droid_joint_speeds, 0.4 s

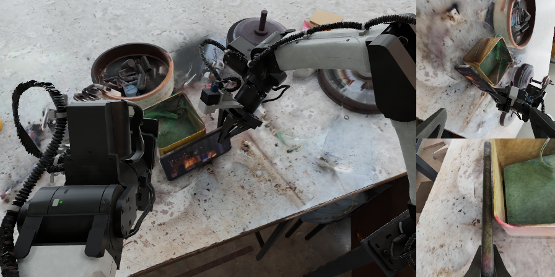R joints 17 129 96 -53 -50 -64, 381 -62 57, -18 75 -64, 96 -1 -28, 9. L joints -28 79 69 -39 2 -83, 333 126 218, 57 -34 -75, 59 -46 66, 94. Camera 70 149 662, 45 -26 -85, -49 -87 0

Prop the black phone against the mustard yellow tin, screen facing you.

[0.00, 0.02, -0.07, 0.11, 0.01, 0.02, 1.00, 0.00, 0.00, 0.00, 0.00, 0.00, 0.00, 0.00]
